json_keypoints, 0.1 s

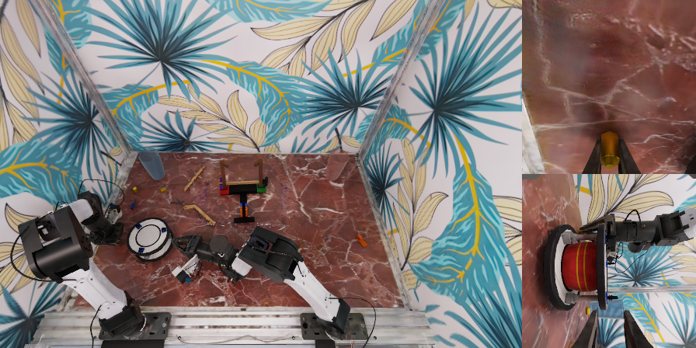R 239 217 91, 27 96 0, 0 0 100, 26. L 271 468 18, -1 1 -100, 10 -100 -1, 15. Camera -110 -60 911, 63 -2 -78, 0 -100 2
{"right": {"points": [206.6, 101.7, 91.2, 239.1, 217.2, 68.6, 238.9, 217.2, 114.3]}, "left": {"points": [272.2, 466.9, 137.8, 273.0, 450.5, 17.7, 269.6, 485.1, 18.0]}}

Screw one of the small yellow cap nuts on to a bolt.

{"right": {"points": [206.6, 101.7, 91.2, 239.1, 217.2, 68.4, 238.9, 217.2, 114.6]}, "left": {"points": [269.1, 466.9, 176.0, 269.8, 457.2, 56.0, 267.8, 477.1, 56.1]}}
